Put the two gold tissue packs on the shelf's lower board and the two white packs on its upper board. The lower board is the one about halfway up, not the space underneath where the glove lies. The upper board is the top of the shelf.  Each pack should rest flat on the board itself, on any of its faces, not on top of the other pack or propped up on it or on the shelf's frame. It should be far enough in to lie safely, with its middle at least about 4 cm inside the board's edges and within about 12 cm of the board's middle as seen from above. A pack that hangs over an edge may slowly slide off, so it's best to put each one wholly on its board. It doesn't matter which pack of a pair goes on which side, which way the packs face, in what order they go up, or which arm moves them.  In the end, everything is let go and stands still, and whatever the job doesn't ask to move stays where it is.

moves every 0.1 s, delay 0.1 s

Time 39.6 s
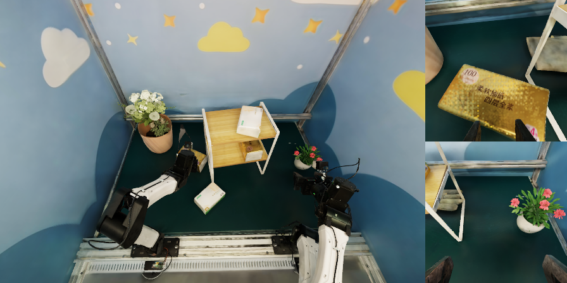C551 R607669344499543590600500501091 L476696380505557582599504491035

L505496513506500496500
L505489509506501496500
L505485507506501496500
L504486506505501497500
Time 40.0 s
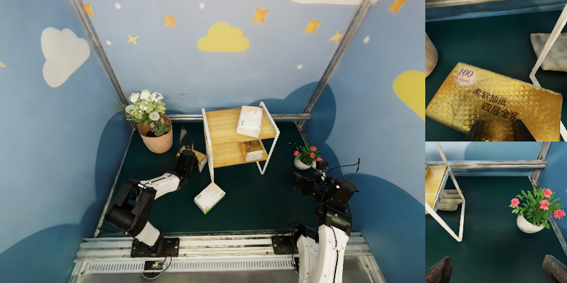C551 R607669344499543590600500501091 L476698382506557582600503491035

L504487505505501497500
L503488504505501497500
L503490503504501498500
L501492502503500499500
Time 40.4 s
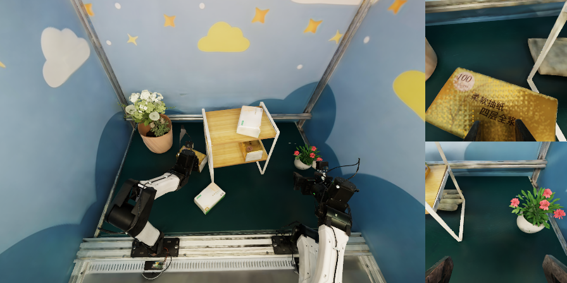C551 R607669344499543590600500501091 L477697383507554584600502490035

L500495501
L500496500
L500497500
L500497499
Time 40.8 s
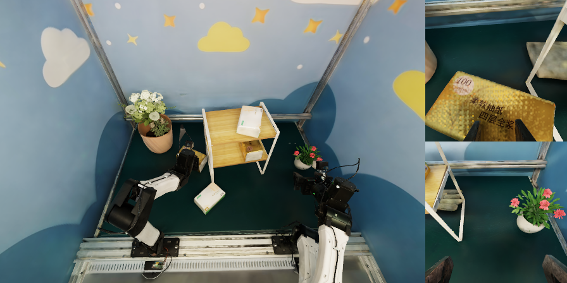C551 R607669344499543590600500501091 L477696384507553584600501490035

L500497499
L500498499
hold
hold
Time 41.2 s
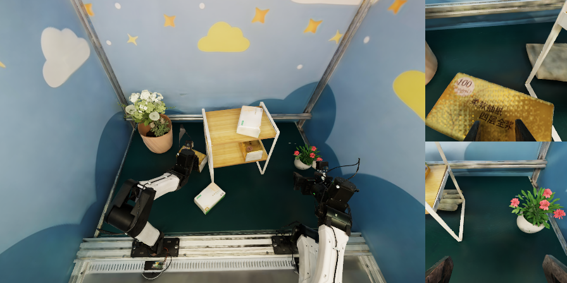C551 R607669344499543590600500501091 L477695384508552585600501490035

hold
hold
L499504509
L500507518
L502515522498500500500
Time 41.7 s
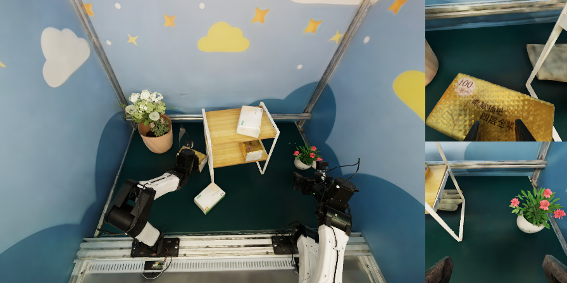C551 R607669344499543590600500501091 L477694385507552585600501491035

L502525521495501500500
L501533510492502501500
L502534501490502501500
L502525499492502501500
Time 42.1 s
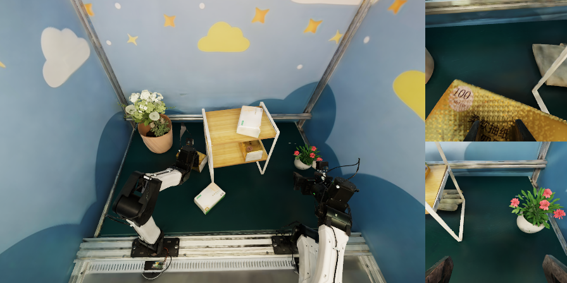C551 R607669344499543590600500501091 L477700390506555583600501492035

L502519498493502500500
L498519493494504501500
L494519489494505501500
L488519482494507501500
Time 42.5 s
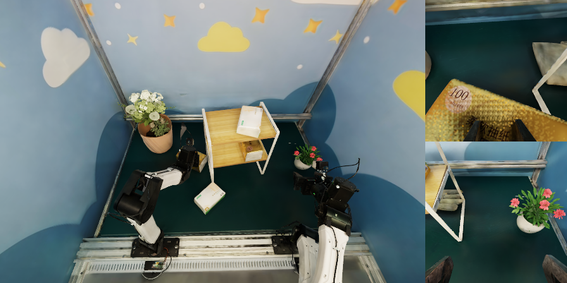C551 R607669344499543590600500501091 L477700390507555583600500491035

L481519475494509502500
L477520471493511503500
L478520470493513503500
L482521470493516503500
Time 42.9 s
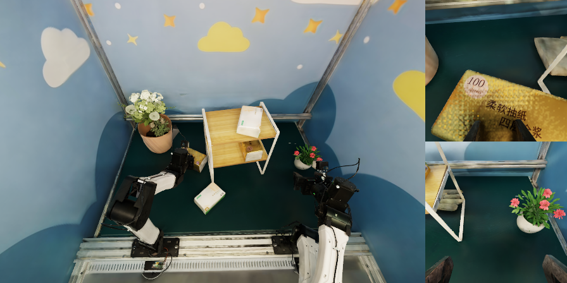C551 R607669344499543590600500501091 L470700386511555583599500487035

L484520468493518502500
L484521468493520502500
L485521467493521502500
L489516469494523501500
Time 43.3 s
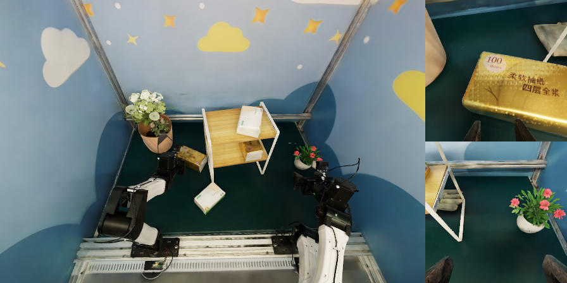C551 R607669344499543590600500501091 L460702378520558579597501475035

L492513471495524500500
L495512472496524500500
L496514471496524499500
L499514470495525499500
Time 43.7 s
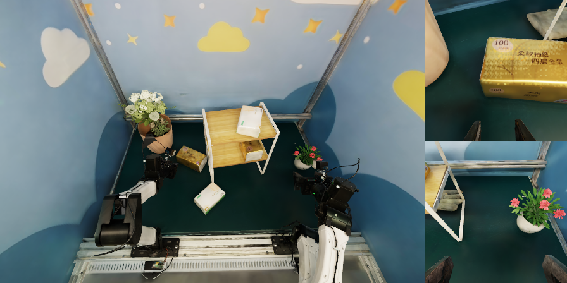C551 R607669344499543590600500501091 L453702373532558575592502460035

L499513470495524498500
L499509474496523498500
L498504479498521497500
L498500487499518497500
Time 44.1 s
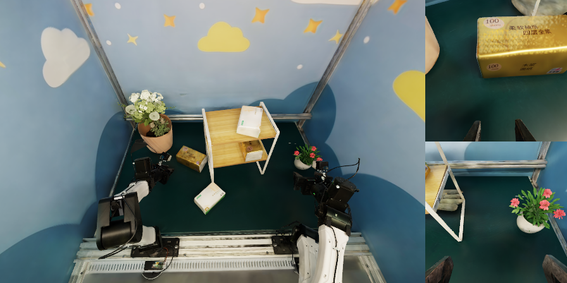C551 R607669344499543590600500501091 L448704368542560568584502446035

L498503489498514496500
L504507490497511496500
L507509489496509495500
L507498493497502494500
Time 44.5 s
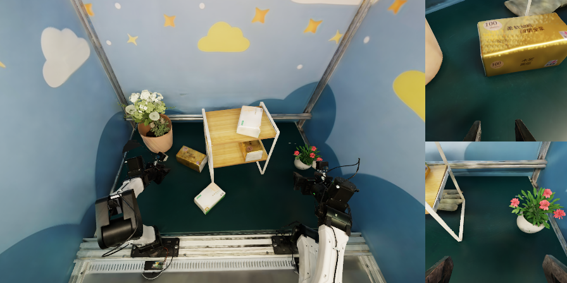C551 R607669344499543590600500501091 L446702367547559566580504440035

L503487498499495492500
L500480497502486492500
L499477494504479493500
L499485486505472495540
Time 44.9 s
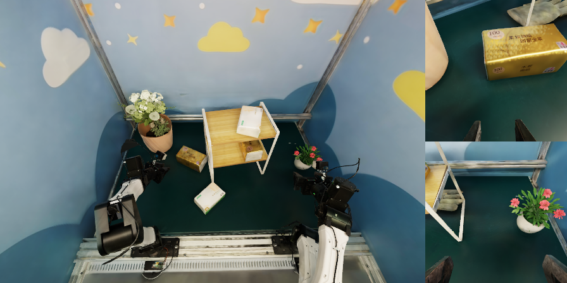C551 R607669344499543590600500501091 L445696367541555573586505449035

L500492482505467495540
L498496481506463496537
L493495482508459497517
L491494482510458498509
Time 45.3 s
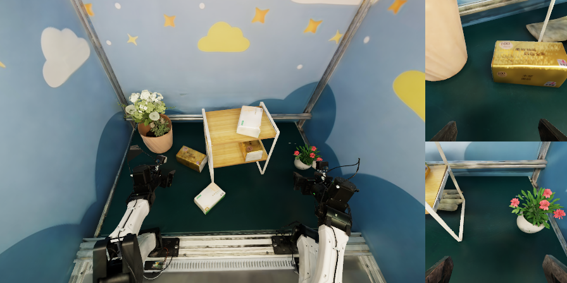C551 R607669344499543590600500501091 L449691360518547587597509475091

L489495481510456498500
L491500479509458499500
L492504477508458499500
L491509477506461502500
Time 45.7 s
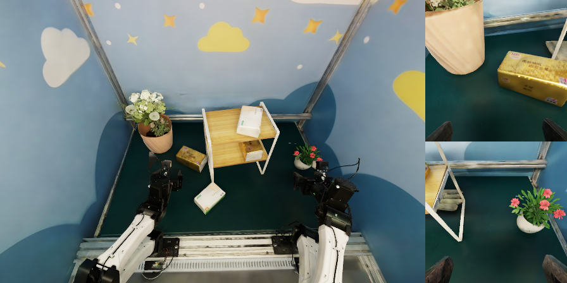C551 R607669344499543590600500501091 L455688354492536593599510505091

L491511477505464504500
L490509481504468505500
L493503485505473505500
L495498490505479504500
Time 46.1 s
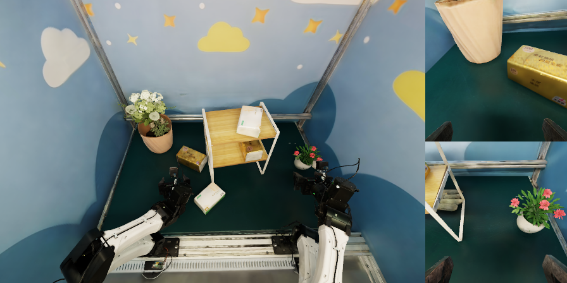C551 R607669344499543590600500501091 L459691349467533588594514530091

L498500493503485504500
L495503494501490505500
L493505494500493505500
L492505495499495505500
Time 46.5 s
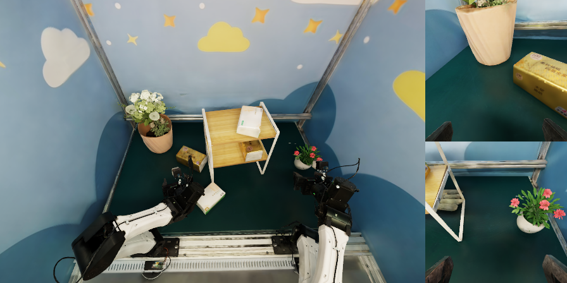C551 R607669344499543590600500501091 L460690348458529586591512540091

L494505496498497505500
L496505497498498505500
L497505497498499505500
L497504497498499504500
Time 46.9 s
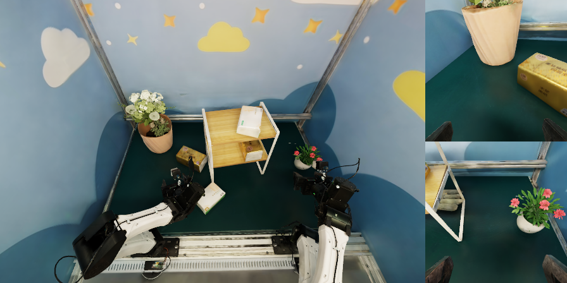C551 R607669344499543590600500501091 L459690348456528585590513542091

L498502498
L499501499
hold
hold
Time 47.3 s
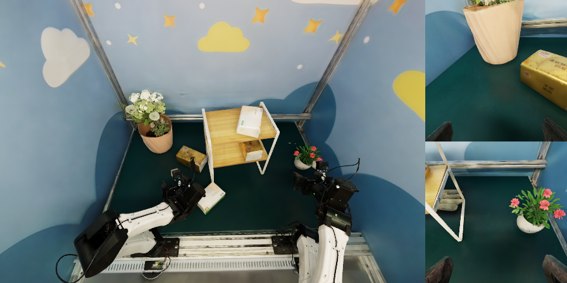C551 R607669344499543590600500501091 L458691347454528584589516543091

hold
hold
L509505505491509499500
L518511510483519498500
L523510516476527496500
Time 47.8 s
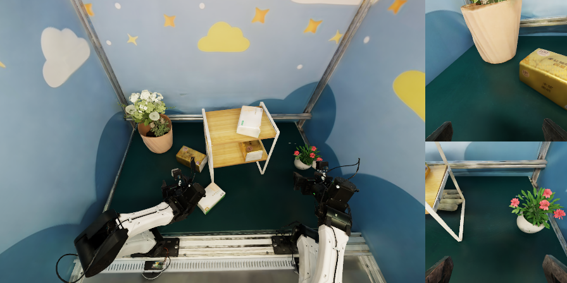C551 R607669344499543590600500501091 L459692348457531585590518540091

L524507520473532495500
L525502524472536497500
L525501524471541499500
L522502523471544502500
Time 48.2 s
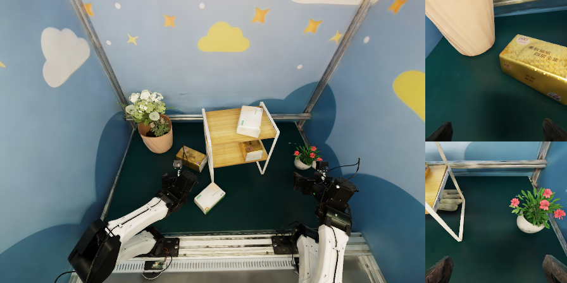C551 R607669344499543590600500501091 L462691356480555581598518512091

L521505522471546505500
L520507520472548508500
L518507518475549509500
L516504515479550510500
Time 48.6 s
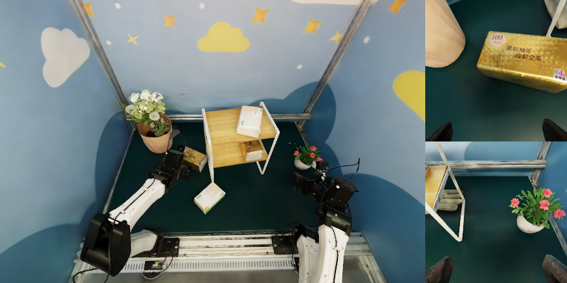C551 R607669344499543590600500501091 L462690367501576565594522473091

L513503513482550512500
L512503511486551513500
L510503509488551513500
L508504506491551514500
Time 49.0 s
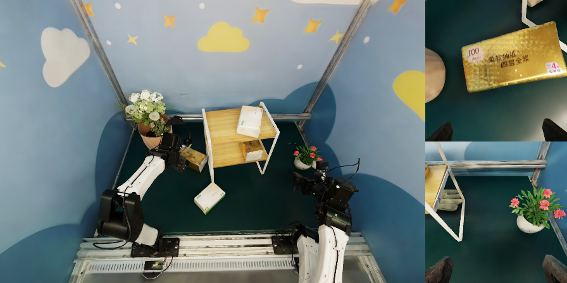C551 R607669344499543590600500501091 L463689375513586550574525438091

L507503505492551513500
L507503503494551513500
L505503503495550512500
L505504502495550512500
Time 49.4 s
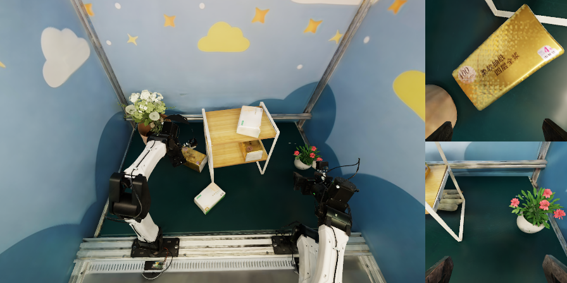C551 R607669344499543590600500501091 L463688380517592536535529411091

L504505503495549511500
L504506505495546510500
L504507505494543508500
L504508505493537507500
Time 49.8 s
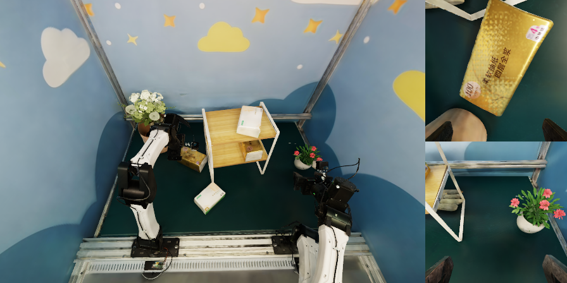C551 R607669344499543590600500501091 L464688386517595526489528405091

L503509504493532506500
L504509504494524504500
L505509506495519503500
L505508502495513500500
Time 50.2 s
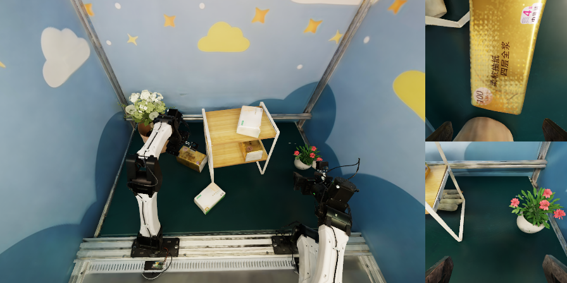C551 R607669344499543590600500501091 L464689392514597519460523411091

L504508497495509499500
L504507492495506498500
L504506492496504497500
L505505494496503497500
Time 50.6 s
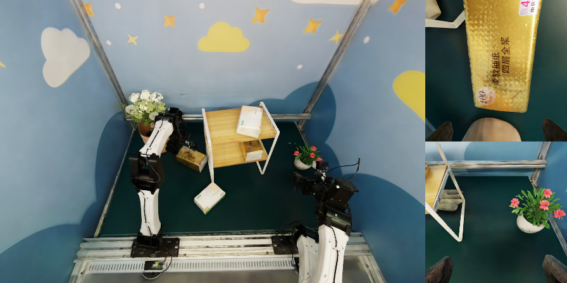C551 R607669344499543590600500501091 L464690393513598517455521413091

L505505495497503497500
L505505495497503497500
L505504497497502497500
L504504497498501497500
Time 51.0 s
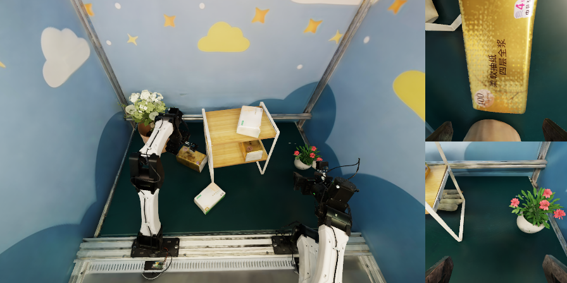C551 R607669344499543590600500501091 L464690392515598515454520414091

L502503498
hold
hold
hold
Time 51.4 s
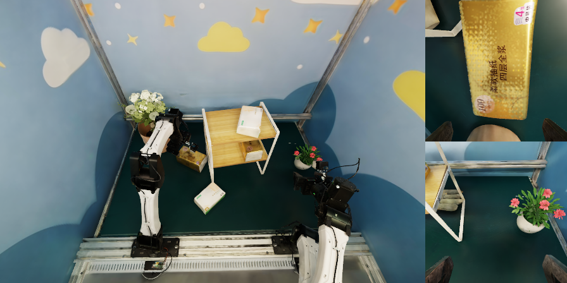C551 R607669344499543590600500501091 L465691392517598514453520414091

hold
hold
L500497500
L500497501
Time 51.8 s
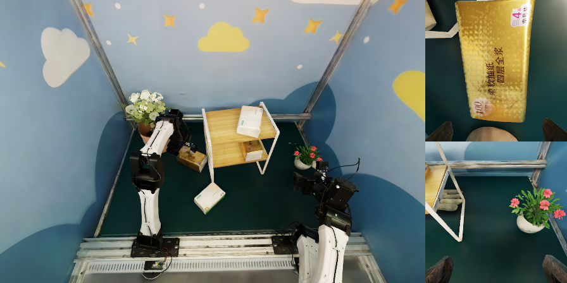C551 R607669344499543590600500501091 L465692391517598513453519414091

L500497501
L499497501
L500497501
L500497501
L500497501
L499497501
L499497501
L500497501
L502496511507500498500
L504496521513499496500
L501505510513499495500
L499513496510499494500
L498514495505498495500
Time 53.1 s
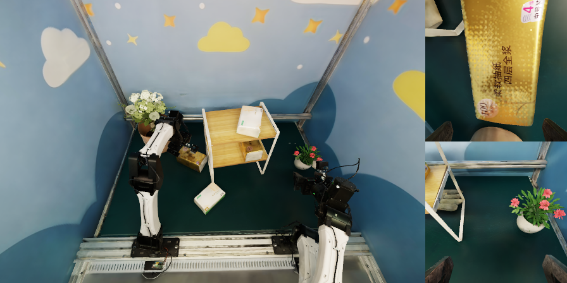C551 R607669344499543590600500501091 L466695391519596519454526415091

L500510504504498497500
L502507507500499499500
L501511498493499502500
L501513495485499505500
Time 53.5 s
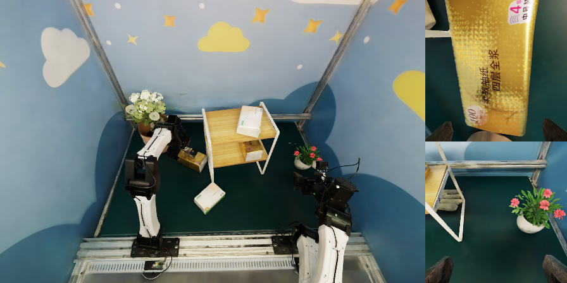C551 R607669344499543590600500501091 L465696390520596521455528415091

L501514498479498509500
L503520506479498511500
L505527508479499512500
L503537503482499510500
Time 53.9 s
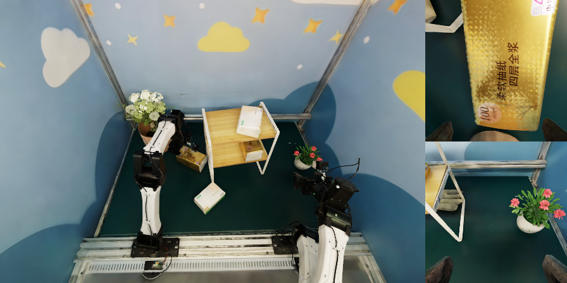C551 R607669344499543590600500501091 L466696396515598512454518413091

L500544499484499509500
L495544486485499507500
L494545481485499506500
L495542482487499505500
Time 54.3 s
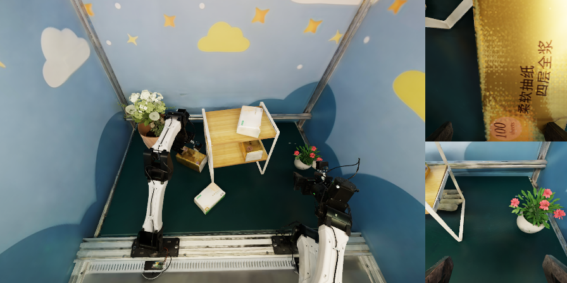C551 R607669344499543590600500501091 L467701400510599506453510412091

L496539483487499505500
L496539483487499505500
L496539483487499505500
L496539483486499505500
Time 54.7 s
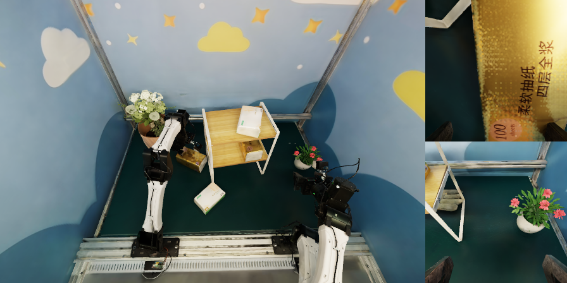C551 R607669344499543590600500501091 L467701400510599506453510412091

L496539484486499504500
L496539484486499504500
L496539484486499504500
L496530484488499503500
L496521484490499502500
L497511486492499501500
L498502487494500500500
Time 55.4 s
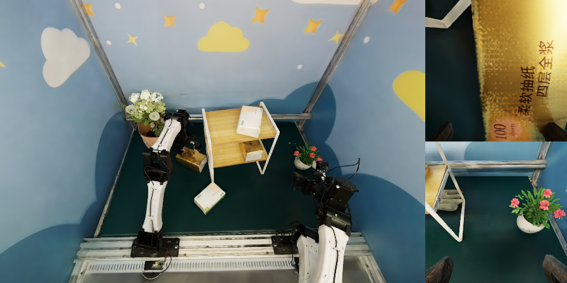C551 R607669344499543590600500501091 L467701399510599507453511412091

L497494486495500499500
L497486484497500498500
L496484482498500498500
L495484482
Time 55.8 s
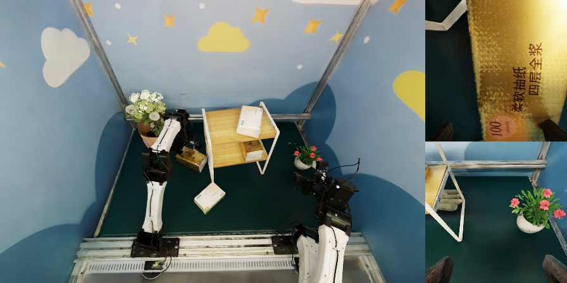C551 R607669344499543590600500501091 L467699397510599505453510412091

L496488488
L497494494
L498499496
L498501496
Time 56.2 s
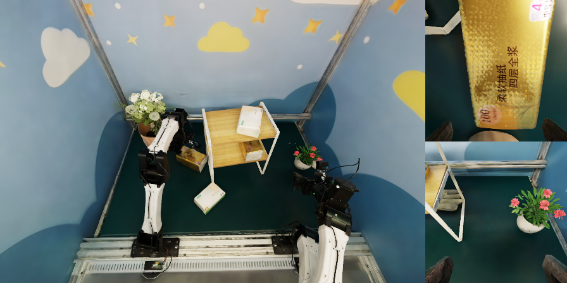C551 R607669344499543590600500501091 L467695395511599507454511412091

L498502496
L498502496
L498502496
L499501497
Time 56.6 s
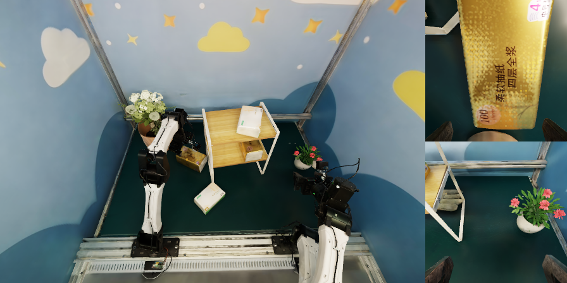C551 R607669344499543590600500501091 L466695395512599506454511412091

L500501498
hold
hold
hold
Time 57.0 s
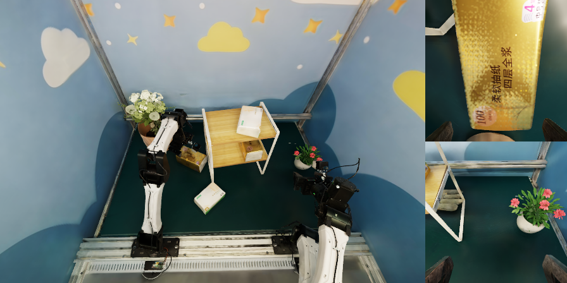C551 R607669344499543590600500501091 L466695394512599505454510412091

hold
L500503502502499499500
L500506503504498499500
L499509502504498499500
L499507504505498499500
L500504507505499499500
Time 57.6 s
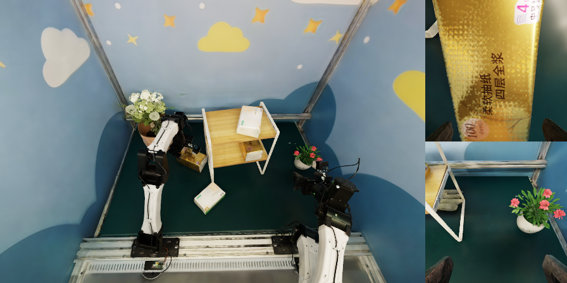C551 R607669344499543590600500501091 L466700392512599503454508412091

L501504508504499499500
L501505508503499500500
L501508505501498501500
L500514503498498502500
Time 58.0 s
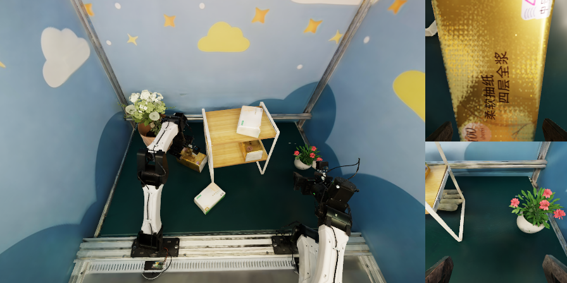C551 R607669344499543590600500501091 L466701393512599505454510412091

L500519501495499503500
L499525501493499504500
L499530500491499505500
L499531501491498506500
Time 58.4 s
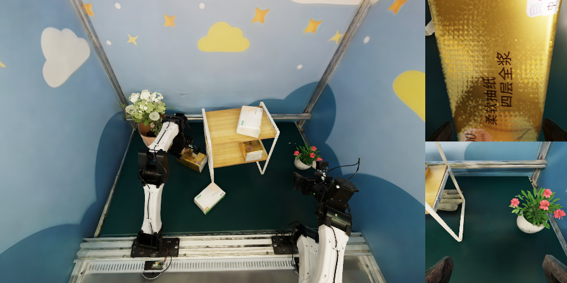C551 R607669344499543590600500501091 L466704393512599502454507412091

L499530502491498506500
L499522502494498505500
L499516500496499504500
L499512498497499504500
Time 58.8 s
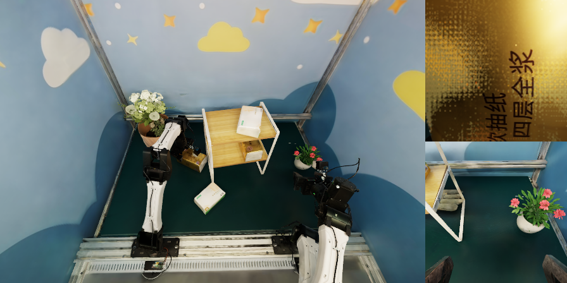C551 R607669344499543590600500501091 L466709394509599497454501411091

L500510499497499504500
L500510499497499504500
L500510499497499503500
L500511498498499503500
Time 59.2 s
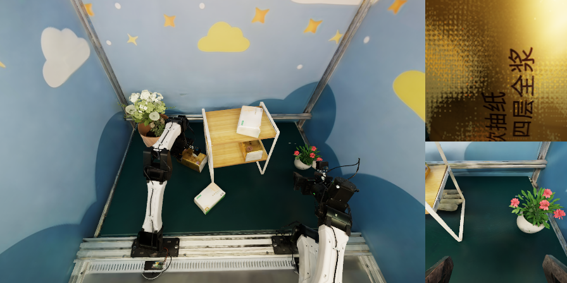C551 R607669344499543590600500501091 L466709394508600496454501411091

L500508498
L500504499
L500503499
L500503499
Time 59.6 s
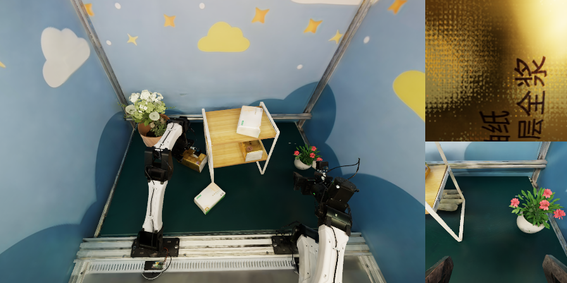C551 R607669344499543590600500501091 L466711394506600495455498411091

L500503499
L500502500
hold
hold
